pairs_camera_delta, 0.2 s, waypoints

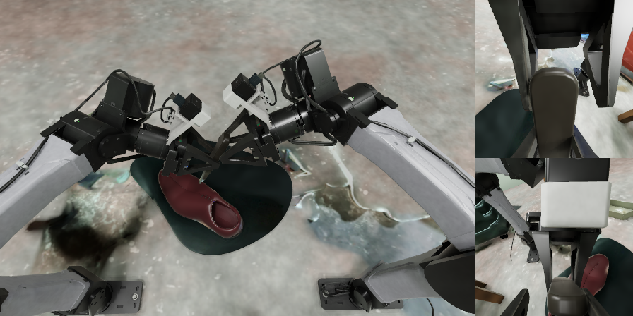R -21 -20 477, -91 35 21, -8 -66 75, 52. L -49 1 507, 91 27 31, 5 67 -74, 29. Camera 724, 2 -48 -88

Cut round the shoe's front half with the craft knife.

R: position x=-5 y=-6 z=+7 rotation rx=+1.4 ry=+1.0 rz=+0.7 grip=+1 | L: position x=+0 y=+0 z=+0 rotation rx=+0.0 ry=-0.1 rz=+0.0 grip=-29
